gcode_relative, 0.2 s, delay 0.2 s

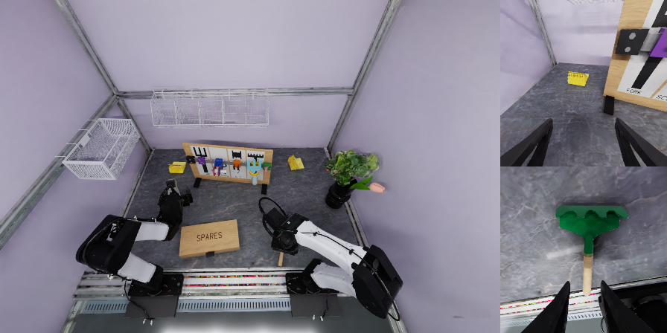R 122 -196 46, 2 2 -100, -26 -96 -2, 40. L 378 279 108, 93 23 -27, 23 -97 -4, 83. Camera -120 -66 886, 63 0 -77, -1 -100 -1

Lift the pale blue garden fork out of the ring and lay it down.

T1 G91 G1 X-0.2 Y-1.0 Z-1.3 A-0.1 B0.2 C-0.1 S40.2
T2 G91 G1 X-1.6 Y-28.4 Z6.6 A0.2 B-2.4 C-2.3 S82.2
